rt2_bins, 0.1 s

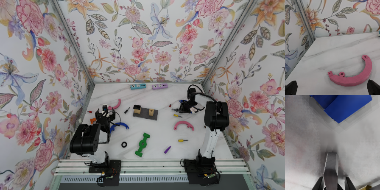R 413 -266 15, 12 31 -94, -99 15 -8, 28. L 365 346 113, 97 20 -14, 17 -97 -18, 94. Camera -128 70 892, 63 -1 -77, -1 -100 0

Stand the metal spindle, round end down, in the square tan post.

0 128 128 128 128 128 128 178 128 128 128 128 128 128 0
